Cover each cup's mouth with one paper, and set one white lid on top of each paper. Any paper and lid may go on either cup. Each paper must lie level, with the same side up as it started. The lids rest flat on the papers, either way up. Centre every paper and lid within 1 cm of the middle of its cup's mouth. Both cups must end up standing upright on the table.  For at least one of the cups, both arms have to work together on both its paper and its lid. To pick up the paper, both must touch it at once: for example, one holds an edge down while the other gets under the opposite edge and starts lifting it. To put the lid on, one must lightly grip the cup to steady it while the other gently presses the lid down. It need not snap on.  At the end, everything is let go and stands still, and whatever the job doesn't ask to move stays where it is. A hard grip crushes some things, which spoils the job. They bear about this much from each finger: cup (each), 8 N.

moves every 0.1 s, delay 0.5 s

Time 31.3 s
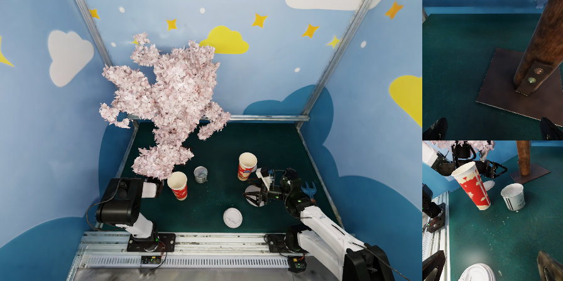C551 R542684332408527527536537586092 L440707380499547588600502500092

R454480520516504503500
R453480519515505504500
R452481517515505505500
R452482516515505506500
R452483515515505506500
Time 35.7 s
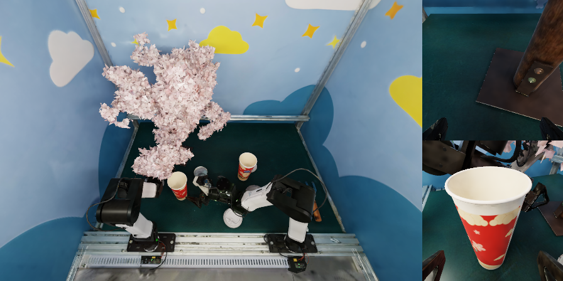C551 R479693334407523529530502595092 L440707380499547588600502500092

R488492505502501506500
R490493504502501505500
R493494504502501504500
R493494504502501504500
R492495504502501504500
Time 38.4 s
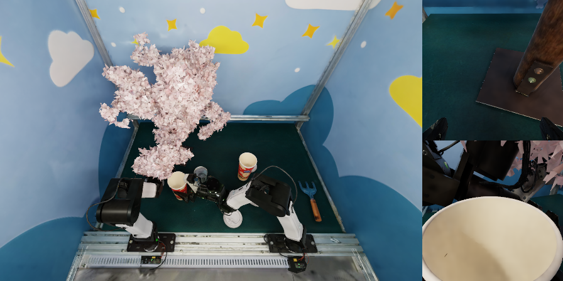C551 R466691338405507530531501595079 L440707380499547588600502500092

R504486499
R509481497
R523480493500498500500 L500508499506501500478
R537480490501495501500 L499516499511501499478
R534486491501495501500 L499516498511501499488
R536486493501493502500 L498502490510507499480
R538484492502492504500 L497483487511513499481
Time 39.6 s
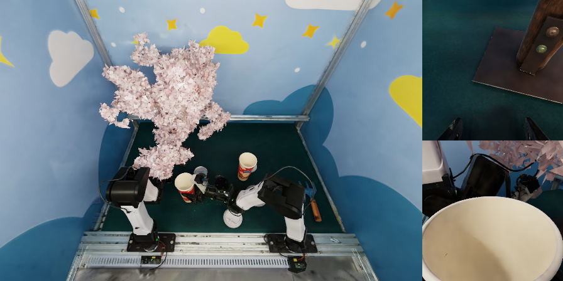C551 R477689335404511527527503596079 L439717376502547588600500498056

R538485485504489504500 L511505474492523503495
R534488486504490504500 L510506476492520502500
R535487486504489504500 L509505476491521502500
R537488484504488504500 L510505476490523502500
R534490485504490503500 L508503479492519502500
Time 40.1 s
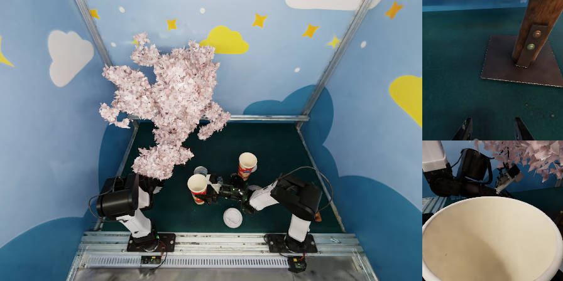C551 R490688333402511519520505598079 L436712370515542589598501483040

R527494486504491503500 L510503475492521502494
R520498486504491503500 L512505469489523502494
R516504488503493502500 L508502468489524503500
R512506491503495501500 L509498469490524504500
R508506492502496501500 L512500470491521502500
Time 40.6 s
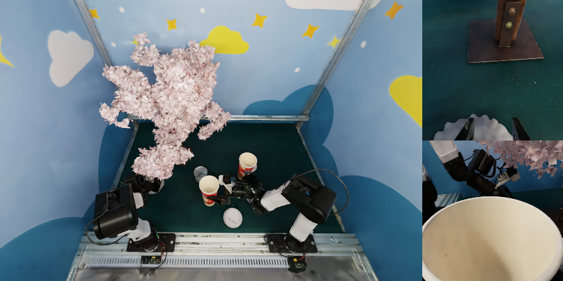C551 R504687331401509511512506599079 L435713362530551580593502463037

R507505494502498501500 L514500471491518501500
R506504495 L512499474493515500500
R506504496 L510496479494513500500
R505503497 L507495482495512500500
R505504497 L507495483496511500500
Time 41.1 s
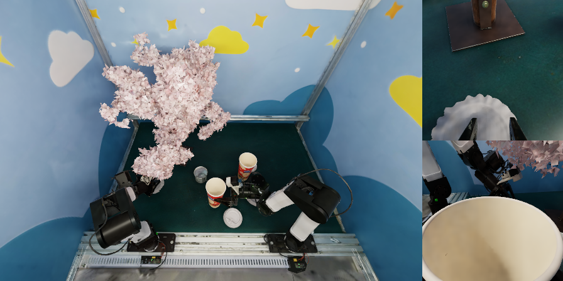C551 R509687328400507505505505600079 L434714355542562566583503444031

R505503497 L506497486496508500500
R505504496 L506499489497505498500
R506504496 L505499492497503498500
R506506496 L504498495498502498500
R506506496 L503498496
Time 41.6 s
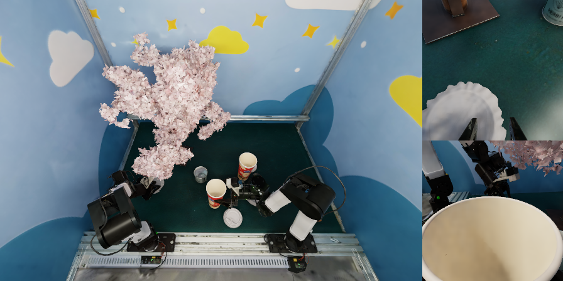C551 R510689328400506504504504600079 L436714348549568554573502431031

R505504497 L502498497
R505502497 L502498497
R505501497 L502498498
R505501497 L502499499
R505501497501499499514
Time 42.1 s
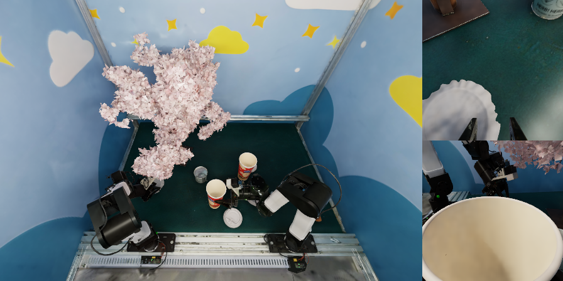C551 R510690328400506504504504600079 L437714346551570550569502428031

R505501497501499500512
R503500498501499500508
R502499498
hold
hold
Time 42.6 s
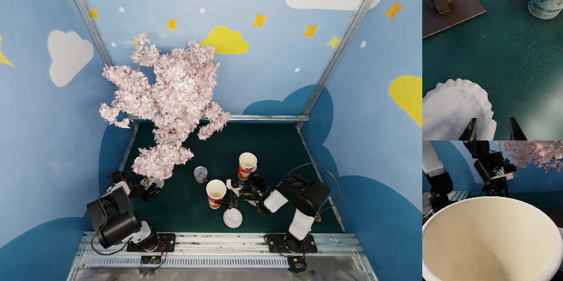C551 R510691328400506504504503600082 L437713345552570549569500427031

hold
hold
hold
hold
hold
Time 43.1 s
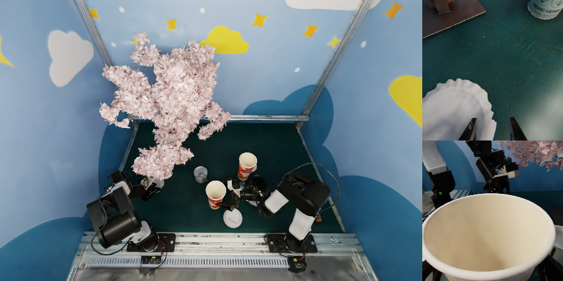C551 R511691327400506503503503600091 L437713345552570549569499427031

R511498500500500497500 L497512500
R522498500500500493500 L494523500
R520499499499500493500 L495523499
R519506496497499491500 L498517497
R518516493494498488500 L501510497
R521518494493498487500 L502508497
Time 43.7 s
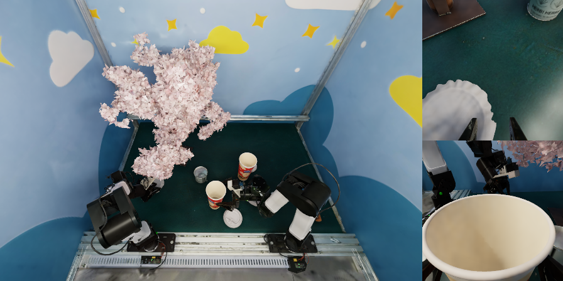C551 R511691327400506503503502600091 L437713345553570549569499427031

R519514494494498489500 L503509495
R515516493493497490500 L504509494
R512517493492497491500 L504509494
R510514494493497492500 L504508493
R509509495495498494500 L504508493
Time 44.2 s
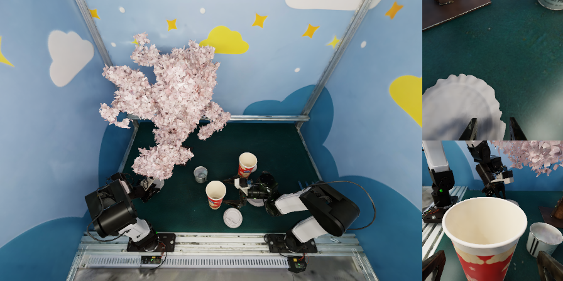C551 R520686328401511506506498600091 L435719347552569550569500428031

R507506496496498495500 L504507493
R503504497497498497500 L504509493
R501503498497498497500 L504510493
R499502499497498498500 L505509493
R498500500498498499500 L505507493
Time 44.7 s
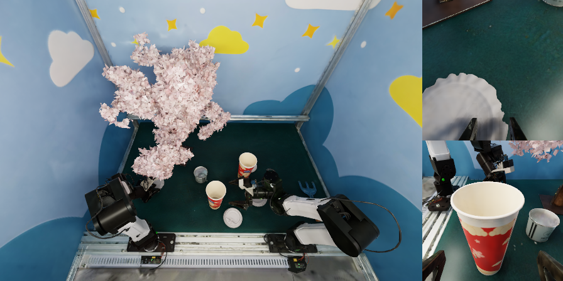C551 R525688327402519505505500600091 L435720347552569550569501427031

R498498501 L504506494
R498497502 L504506493
R498498501 L505506493
L505505493
R500503499 L504505493497500499476
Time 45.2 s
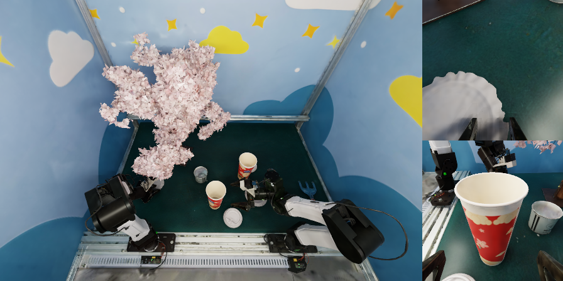C551 R527690326403523504505502600091 L435721347552569550569501427031

R500503499 L503505493497500499476
L501506493496499501488
L499508494495499502500
L499507494495499502500
L499506494495499501500
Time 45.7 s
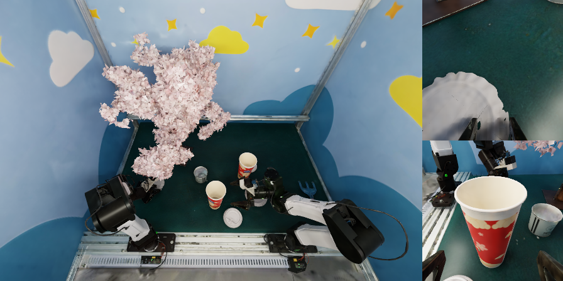C551 R527689326403523503503502600091 L435721347553568551568502427025

L499506494495499501500
L499506495495499501500
L499506495495499501500
L499506495495499501500
L499506495495499501500
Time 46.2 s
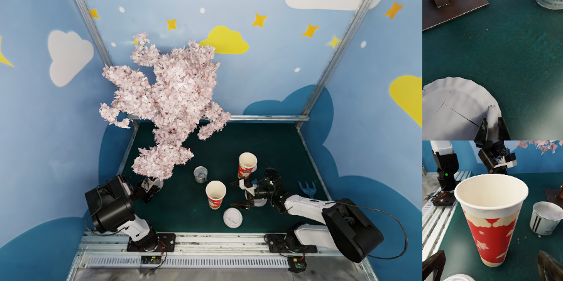C551 R527689326403523502503503600091 L436721347554566552568502427009

L499506495495499501500
L498506495495499501500
L498506495495499501500
L498506495495499501500
L499506495496499501500
L499506495496499501500
L499506495495499501500
L499506495495499501500
R507500504500502500460 L497493497495499501500
R514501507500504499460 L495481499496499501500
R526502511499507499460 L493475500496499501500
R533502511499509498478 L494471505
R537504508498509498488 L495472512505501499500
R538508504497509498500 L496474517509501499500
R539511501496509498500 L496477518511501499500
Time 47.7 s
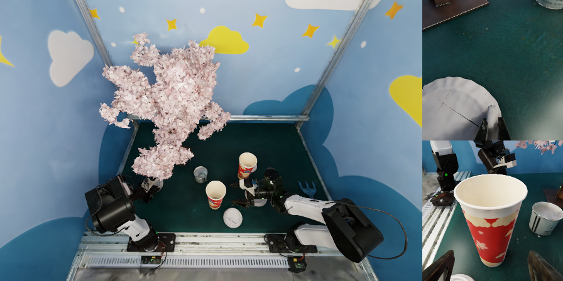C551 R527689326403523503503503600073 L436721347554566552568502427009

R539511498495509499500 L496477519513501499500
R537509496495510499500 L496477521514501500500
R536508494495510500500 L495476522514501500500
R534508492495510501500 L496478521514501499500
R532509490495510501500 L499483517511501498500
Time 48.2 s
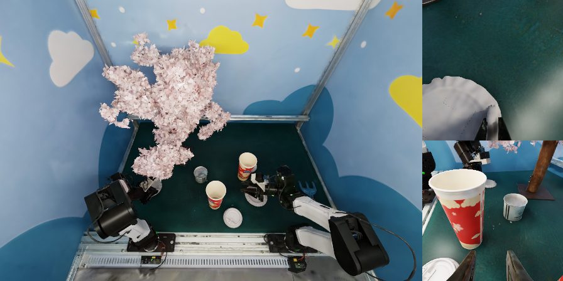C551 R540688334405523519519499598031 L435719342552575542569492428009

R527507489495509502500 L513488500508501498500
R523505488496509502500 L526491486504500499500
R516504488496506503500 L529495479
R514503488497506503500 L534499473498499497500
R514502489497507504500 L534503471496498496500
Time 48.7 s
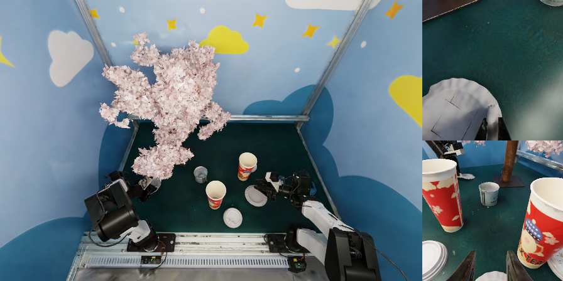C551 R557688338410525537538499593031 L434716344550574545569496428009

R513501490497507504500 L534505471495498495500
R513500489498507504500 L534503469494498495500
R513501488497508504500 L534503469493498495500
R510500489497507504500 L528504473492498496500
R507498490498505504500 L528503471491499496500
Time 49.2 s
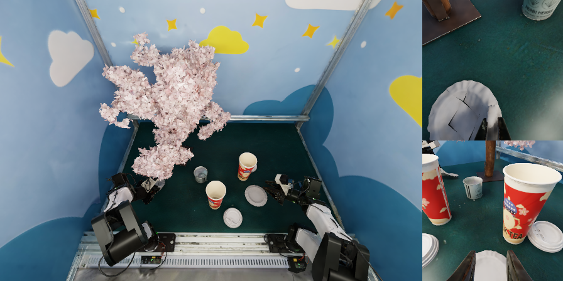C551 R569690338418525551553499585031 L441710341549570552568507427009

R504498491498504504500 L527501470490498497500
R504497492498504504500 L525503470490498497500
R500497493499502504500 L522497471490498498500
R498497494499500504500 L519493472488497498500
R496496495499499504500 L518487473489498499500
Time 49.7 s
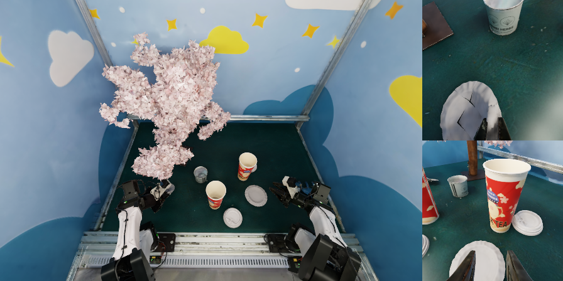C551 R576689336426525562564499577031 L454706332552567554566509425009

R496497496498499504500 L514474478493498500500
R497497496498499504500 L509470481494496500500
R497497496498499504500 L506470483494496501500
R498497497499500503500 L505468485495496501500
R499497499 L503467487495496501500
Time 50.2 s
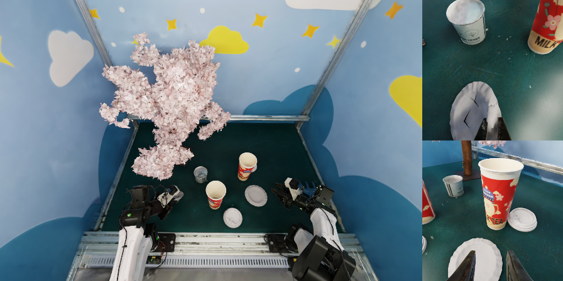C551 R578689335428524565567498574031 L466701322557567547560505420009

R499498500 L502465490496496501500
L503465494496496502500
L505465496496496502500
L506464499496496503500
L507463503497495502500
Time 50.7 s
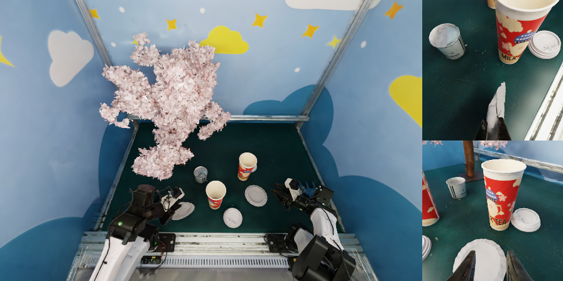C551 R577689334427523565567501575031 L473687313562567541554503416009

L508462506498494502500
R500502499 L510463506498494502500
R500502499 L514464507499494501500
R499503499 L516464509499493501500
R499503498 L518465510500492501500
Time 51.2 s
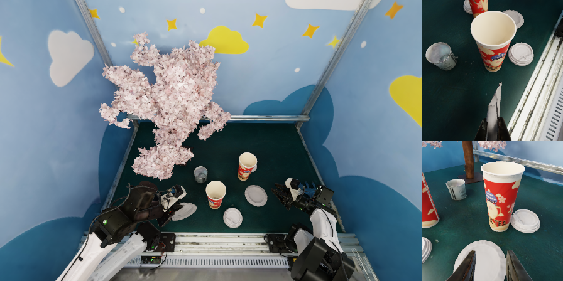C551 R577688334428523565567502574031 L477670307565568535548500412009

R499502499 L512476511500492501500
L515478513501491501500
L518478514501490501500
L527470514501491500500
L522477514502492500500
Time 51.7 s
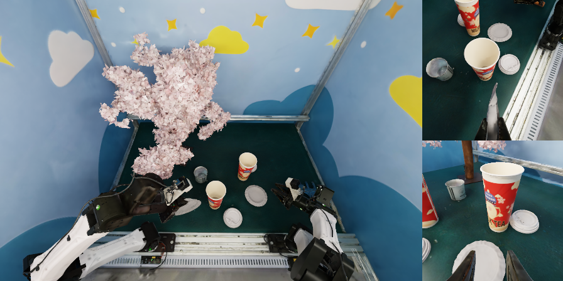C551 R578688335428522565567501574031 L484653305566569531545497411009

L524484519502490500500
L528490521502489500500
L536487524502489500500
L531487521503490498500
L531490528503489498500
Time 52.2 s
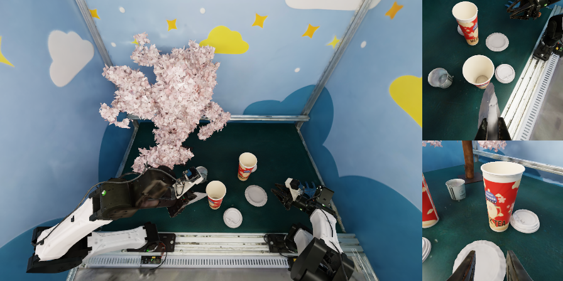C551 R577688334428522565567501574031 L491644306564570531546497411009

L530492533504488498500
L532487539505487496500
L527489534505489496500
L521493538505488497500
L517493542505487498500
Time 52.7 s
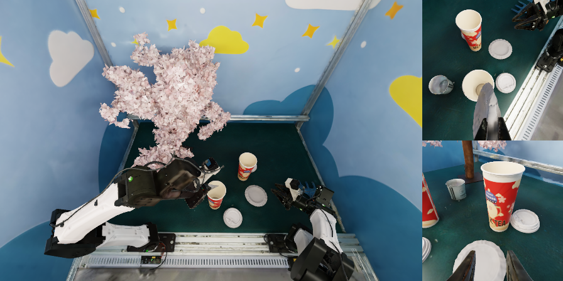C551 R577688334428522565567501574031 L503640311559573534552497415009

L518492551505486498500
L515494540505489498500
L514499540505489498500
L513500542505489499500
L515501551505488499500
